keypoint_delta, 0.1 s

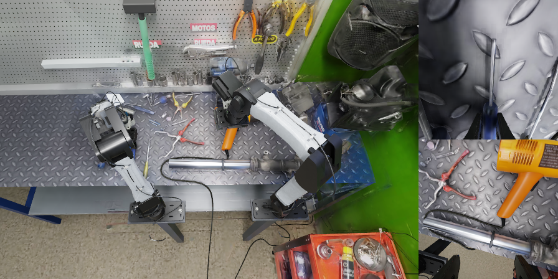R 63 734 452, -18 96 21, 97 14 20, 59. L -319 931 464, 20 98 -6, 98 -20 4, 17. Camera 949, 0 88 47, 100 -1 0

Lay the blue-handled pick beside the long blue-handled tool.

R500500500495499499504501501 L500497500514497504484502503
